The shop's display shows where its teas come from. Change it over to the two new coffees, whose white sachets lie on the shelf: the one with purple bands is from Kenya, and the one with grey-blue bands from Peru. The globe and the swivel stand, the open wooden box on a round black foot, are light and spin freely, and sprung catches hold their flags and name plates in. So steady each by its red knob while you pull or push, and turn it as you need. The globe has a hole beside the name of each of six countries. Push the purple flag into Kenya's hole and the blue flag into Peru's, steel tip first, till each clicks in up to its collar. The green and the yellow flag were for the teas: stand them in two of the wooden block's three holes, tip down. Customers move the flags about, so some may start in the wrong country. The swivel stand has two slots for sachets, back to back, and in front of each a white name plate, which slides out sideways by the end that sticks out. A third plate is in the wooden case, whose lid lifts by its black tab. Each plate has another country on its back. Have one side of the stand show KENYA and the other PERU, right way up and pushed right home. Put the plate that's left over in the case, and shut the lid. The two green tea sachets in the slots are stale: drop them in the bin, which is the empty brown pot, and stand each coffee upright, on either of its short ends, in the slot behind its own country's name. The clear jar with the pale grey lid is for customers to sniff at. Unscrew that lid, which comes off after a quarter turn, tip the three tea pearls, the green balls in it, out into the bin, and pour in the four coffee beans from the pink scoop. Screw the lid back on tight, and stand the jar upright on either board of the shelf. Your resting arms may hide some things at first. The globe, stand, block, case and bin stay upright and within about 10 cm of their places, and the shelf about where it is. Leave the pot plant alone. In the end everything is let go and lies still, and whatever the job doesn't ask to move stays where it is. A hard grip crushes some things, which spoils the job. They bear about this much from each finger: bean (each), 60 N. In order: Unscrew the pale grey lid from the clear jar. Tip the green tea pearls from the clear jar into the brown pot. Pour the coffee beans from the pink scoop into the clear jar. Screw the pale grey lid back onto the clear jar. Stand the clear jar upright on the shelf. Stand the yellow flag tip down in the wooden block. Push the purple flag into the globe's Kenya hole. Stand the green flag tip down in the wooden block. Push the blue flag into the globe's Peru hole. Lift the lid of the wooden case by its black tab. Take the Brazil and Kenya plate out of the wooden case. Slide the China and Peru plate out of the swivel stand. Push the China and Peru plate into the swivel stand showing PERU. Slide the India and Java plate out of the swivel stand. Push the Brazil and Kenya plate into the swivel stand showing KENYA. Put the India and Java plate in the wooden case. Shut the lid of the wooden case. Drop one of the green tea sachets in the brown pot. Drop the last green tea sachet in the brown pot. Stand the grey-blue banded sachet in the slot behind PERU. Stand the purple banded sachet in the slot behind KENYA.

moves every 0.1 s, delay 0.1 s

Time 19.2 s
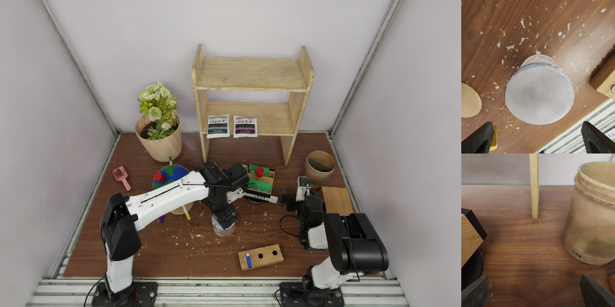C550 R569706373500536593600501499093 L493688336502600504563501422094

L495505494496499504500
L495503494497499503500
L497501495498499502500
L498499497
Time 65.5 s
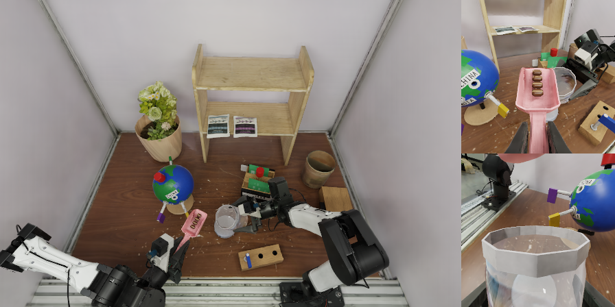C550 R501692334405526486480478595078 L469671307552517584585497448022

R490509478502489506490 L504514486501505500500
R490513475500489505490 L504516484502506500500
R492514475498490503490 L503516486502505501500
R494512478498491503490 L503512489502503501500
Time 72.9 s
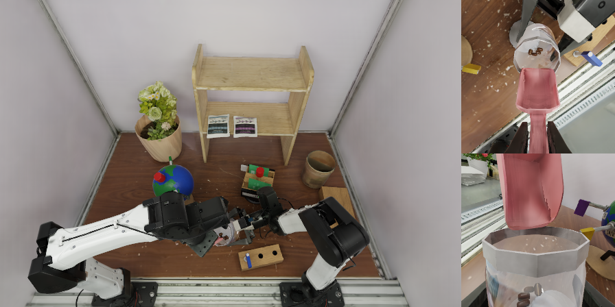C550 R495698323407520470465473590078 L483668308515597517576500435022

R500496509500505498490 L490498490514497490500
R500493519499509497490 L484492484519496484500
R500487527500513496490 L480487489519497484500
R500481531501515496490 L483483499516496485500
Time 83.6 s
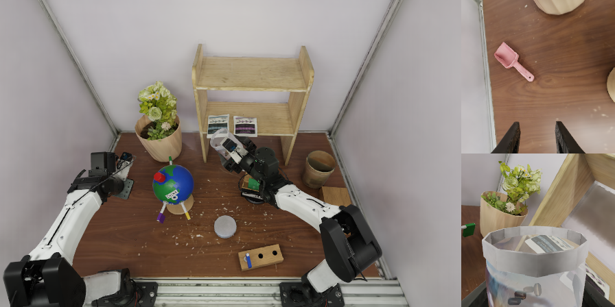C550 R498654388438511578566454559078 L404681362487585552594527480039

L543476455475516486540
L546480456474511486537
L546483457475505486516
L541486460477501488508
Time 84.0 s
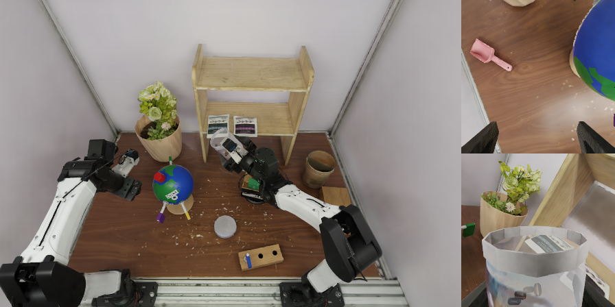C550 R498654388438511578566454559078 L414672354501593536592513463089

L541487464479494490500
L542487468481489492500
L543487471482486493500
L542490473485484496500
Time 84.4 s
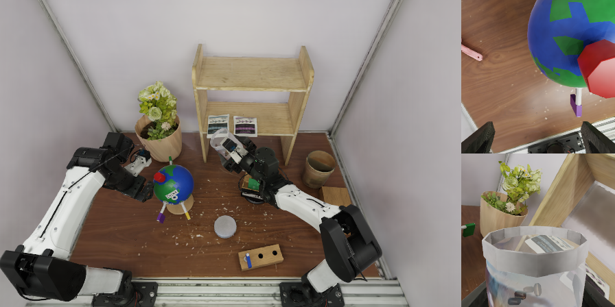C550 R498654388438511578566454559078 L427667347507598521593501463093

L542493476487483498500
L542496477489483500500
L541500480492486501500
L539503483494489502500
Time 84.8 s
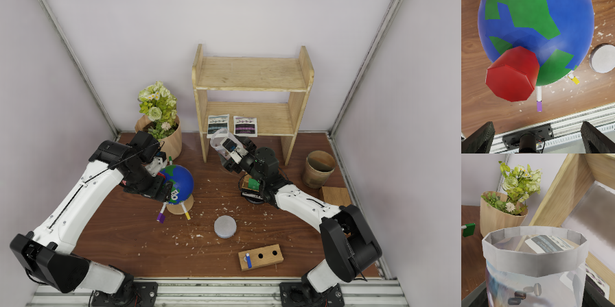C550 R498654388438511578566454559078 L443666343508599512596495472093

L538505485496492503500
L527503489497493503500
L527506491499498503500
L529510492501503502500
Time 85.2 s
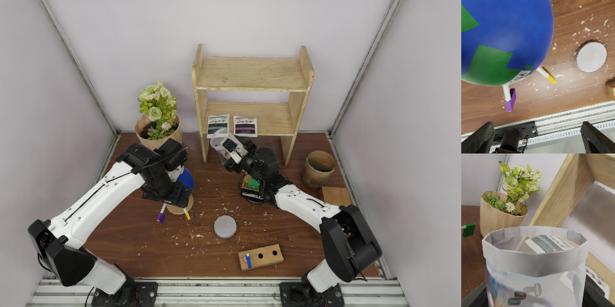C550 R498654388438511578566454559078 L455668338505600508597497474093

L532512493502506502500
L530513494501507502500
L522515495501507503500
L517515496500507503500
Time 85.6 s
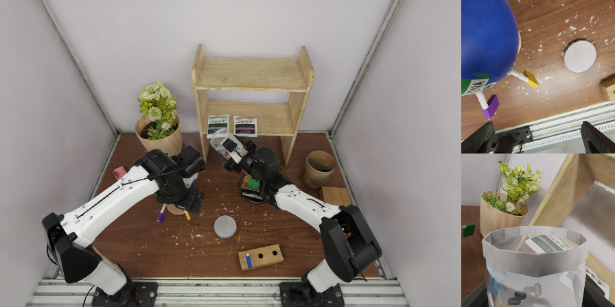C550 R498654388438511578566454559078 L466672336505599510594499466093

L513514495500507503500
L508509496500505502500
L506509496499505502500
L505508496499506502500
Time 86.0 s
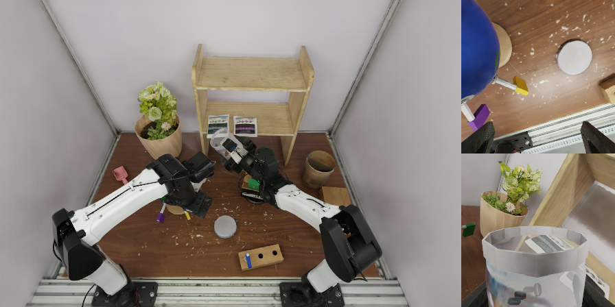C550 R498654388438511578566454559078 L470675336504599511592500461093

L506509495499506503500
L506510494499507503500
L505509494499506503500
L505509494499506503500
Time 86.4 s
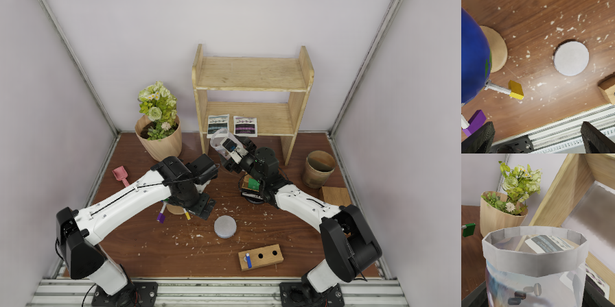C550 R498654388438511578566454559078 L473677336505599512590501457093

L503507495499505503500
L501506495498504503500
L499505496498503503500
L498504495498502503500
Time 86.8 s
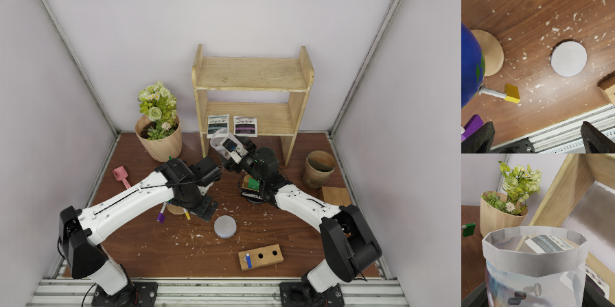C550 R498654388438511578566454559078 L475678336505599513589502454093

L497503495498502502500
L497503495498502502500
L497503495498501502500
L498502496
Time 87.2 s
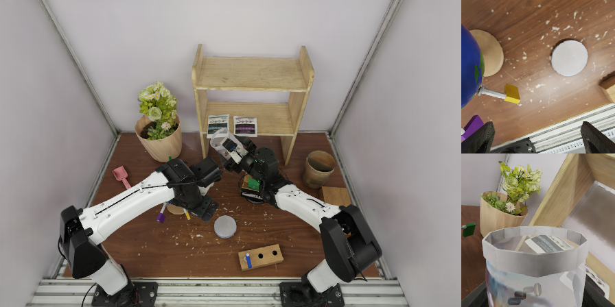C550 R498654388438511578566454559078 L474678336504599512588502453093

L499501497
L498501498
L498501498
L499501499
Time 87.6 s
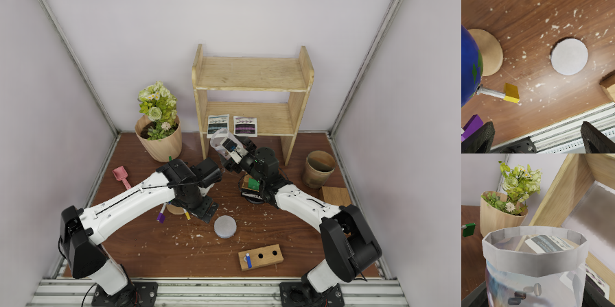C550 R498654388438511578566454559078 L474678335504599512588502453093

L499501499
hold
L506506499500505501500
L512511498501509501500
L517516498501512501500
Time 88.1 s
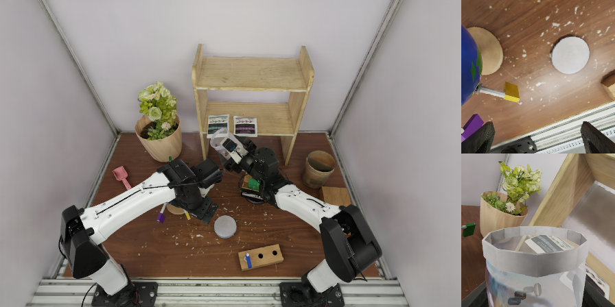C550 R498654388438511578566454559078 L475679334502599511587503451093

L520518500502514501500
L525522504503517500500
L530528505503521500500
L525524505503518499500
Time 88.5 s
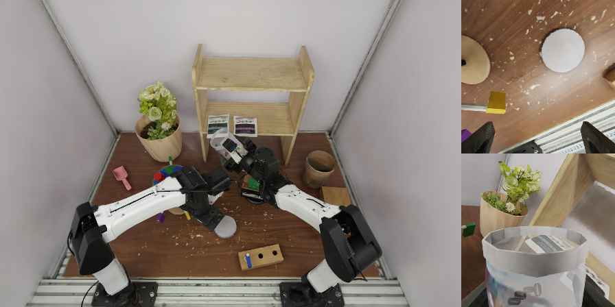C550 R498654388438511578566454559078 L480686332500600509579505439093

L524527506502518499500
L523528507501519498500
L523529507501518498500
L520529506499516498500
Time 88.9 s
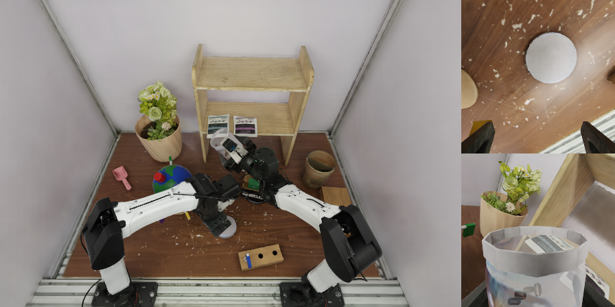C550 R498654388438511578566454559078 L485696333499600508566506425093

L517524506498513498500
L516519507498510497500
L514516506497508497500
L513513505498507497500
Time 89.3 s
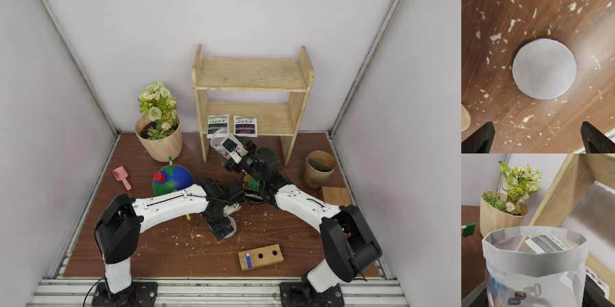C550 R498654388438511578566454559078 L488705334498600505556506417093

L511509505498505496500
L510507505498503496500
L509506506498501497500
L507507506498500498500
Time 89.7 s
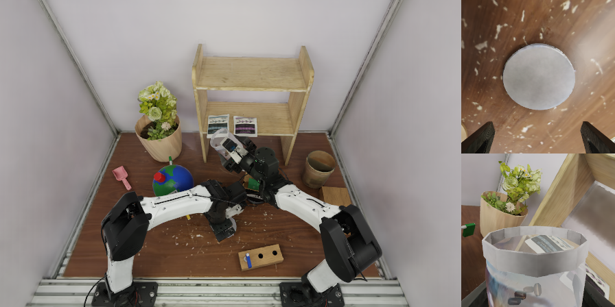C550 R498654388438511578566454559078 L490709334497600503551504414093

L507507507498500498500
L508503507499499497500
L509499507500499496500
L510496507500499495500
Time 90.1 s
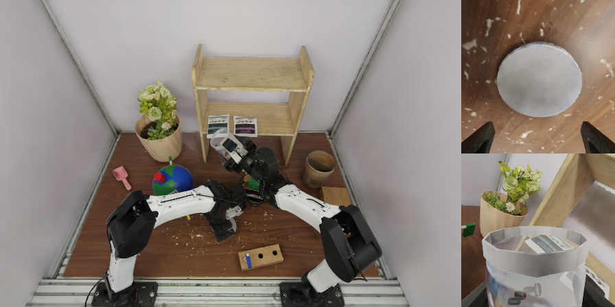C550 R498654388438511578566454559078 L489712334495600500551503414093

L510495506500499495500
L509495506500499495500
L507496505501500496500
L504498503
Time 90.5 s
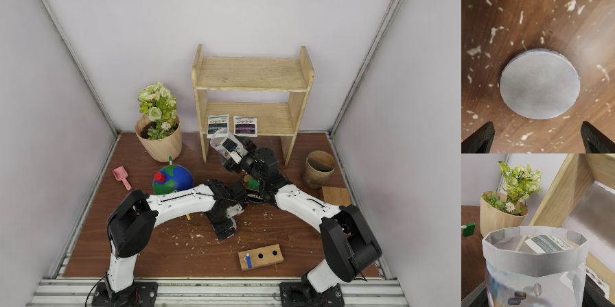C550 R498654388438511578566454559078 L490712335497600501551502414093

L503499501
hold
hold
hold
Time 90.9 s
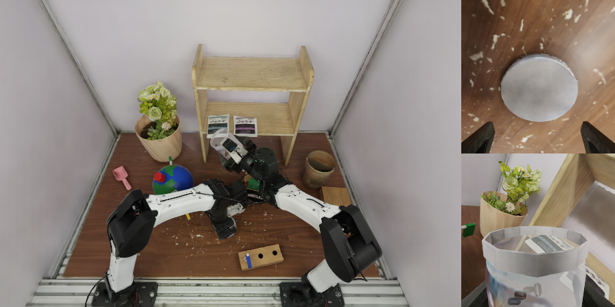C550 R498654388438511578566454559078 L491711335499600501551501414093

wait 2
L503504500
L505509500500500499500
L506515501
L505519500
L503520498
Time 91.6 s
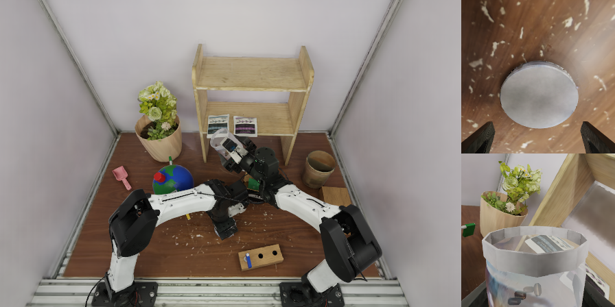C550 R498654388438511578566454559078 L493713336500600502551501414093

L500520497499500502500
L502517498498500503500
L504514500498500503500
L508510503
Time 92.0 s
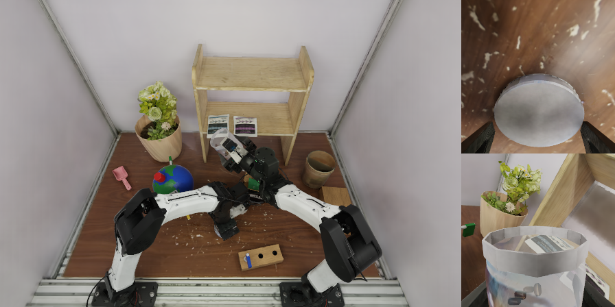C550 R498654388438511578566454559078 L494718337500600501551501414093

L511504504
L507501502
L501501498
L496502495
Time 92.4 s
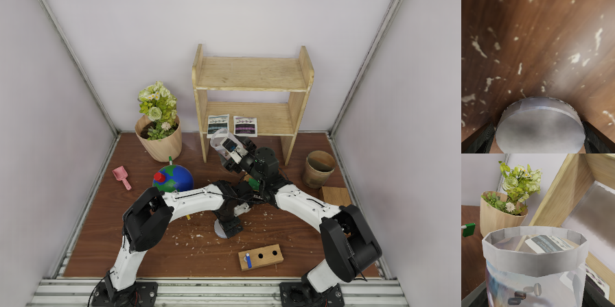C550 R498654388438511578566454559078 L498719340501600502551501414093

L496502495
L496502495
L497502495
L497502495
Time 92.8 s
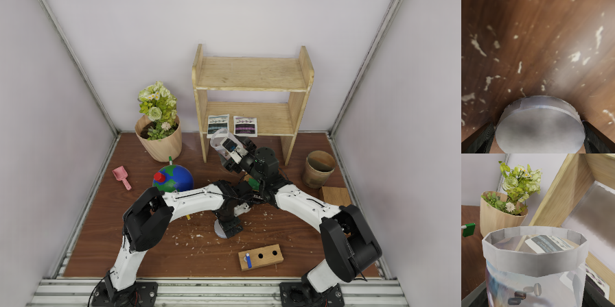C550 R498654388438511578566454559078 L497719340500600501551501414093

L498502496
L499501498500500500477
L499501499500499500477
L499501500500499500484
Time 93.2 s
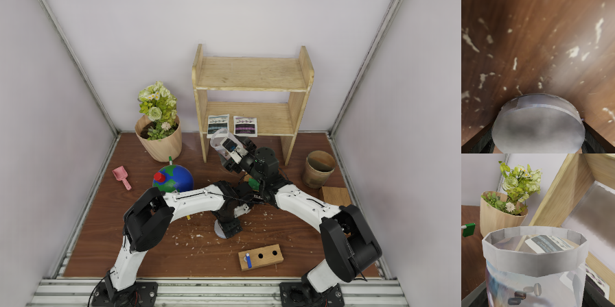C550 R498654388438511578566454559078 L497719339499600500551501414086

L499501499500499500484
L499501499500500500484
L497494498
L496488497499500501490
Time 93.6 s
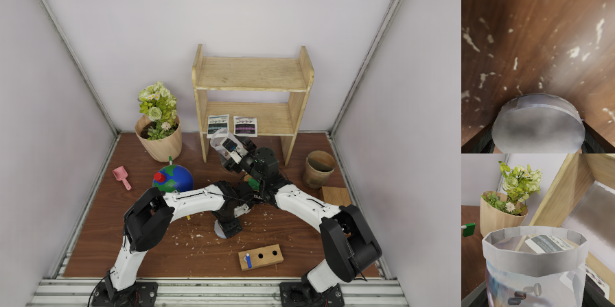C550 R498654388438511578566454559078 L497719339499600500551501414086

L498482499
L501476500500500499490
L503478502
L503483502
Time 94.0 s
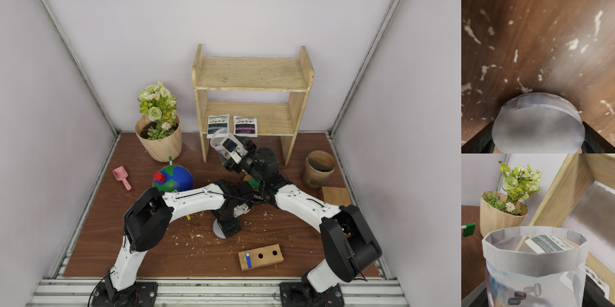C550 R498654388438511578566454559078 L496717338497600499551501414086

L502485501
L503485502502500498490
L503485503502500497490
L504486503502500497490
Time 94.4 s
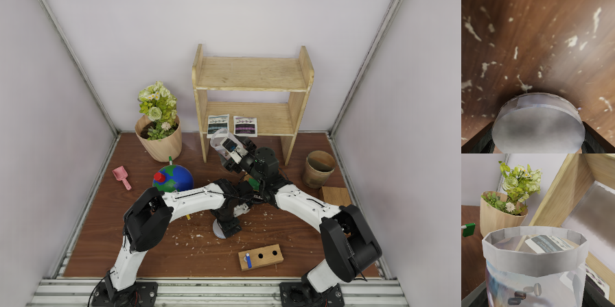C550 R498654388438511578566454559078 L496717338496600498551501414086

L504487503502500497490
L503489502502500497490
L502493502
hold
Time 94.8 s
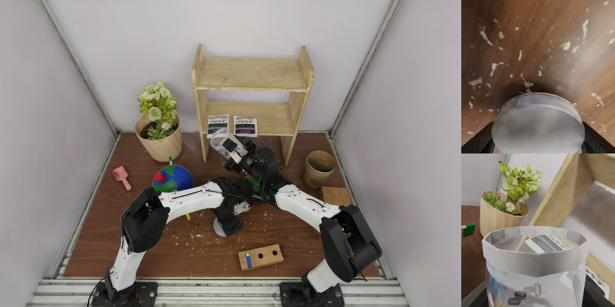C550 R498654388438511578566454559078 L497713338499600500551501414086

L500502500
L499503500
L499503500
L500503500
L500503499
L500503499
L500503500
L500503500
L499503500
L497500500501496500490
L495497499503491500490
L491492498504488500490
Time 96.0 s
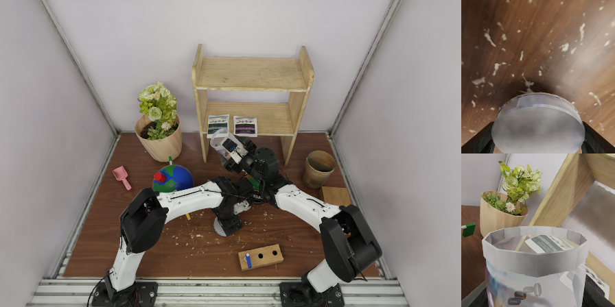C550 R498654388438511578566454559078 L497713338499600500553501415086

L489485499505486498490
L490480501506485497490
L489480502507485497490
L485477502506481497490
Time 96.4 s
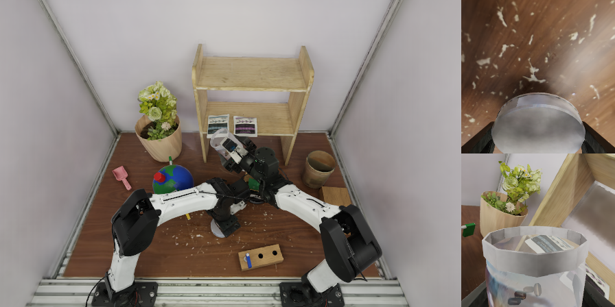C550 R498654388438511578566454559078 L494710337501600502563501422086

L480474500505477496490
L479468501503474494490
L478465504502473493490
L478466506499472492490
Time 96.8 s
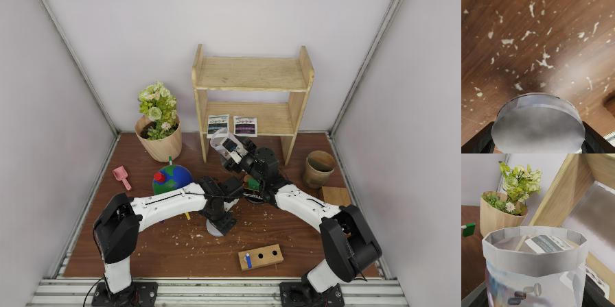C550 R498654388438511578566454559078 L490702336506600507577500436086

L478470504497472492490
L479472502494473492490
L480472502494473491490
L482471502493474490490
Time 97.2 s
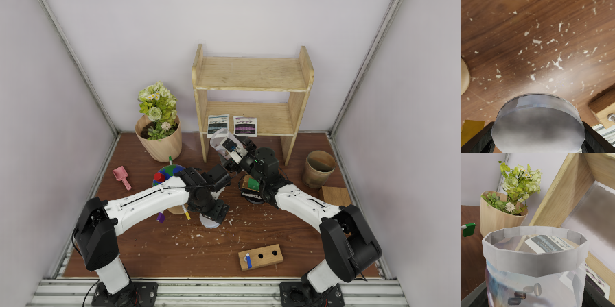C550 R498654388438511578566454559078 L484692339514599508591490459086

L484468504494474489490
L485467504494474488490
L487465506495474487490
L488464507495474486490
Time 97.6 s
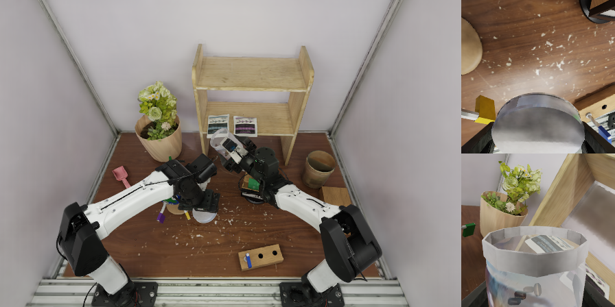C550 R498654388438511578566454559078 L479684340522597507597479485086

L489463507495475486490
R497502495501499500490 L490464508495475486490
R494504490501497500490 L490465507495475485490
R487513479501494500490 L491468506495477486490
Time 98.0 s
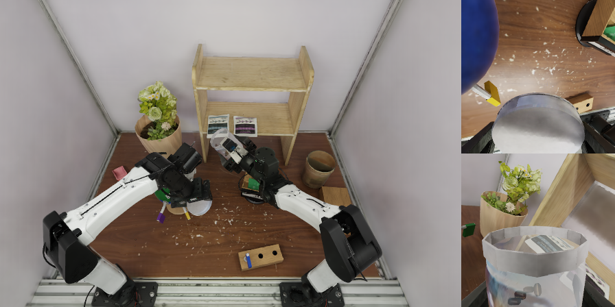C550 R498653388438510578566454559078 L475674343533594510594466510086

R482521469501492500490 L491470506495479487490
R481522466501492500490 L494473505496482488490
R482517465502491501490 L495476506496484489490
R483511465503491502490 L494477505497484489490
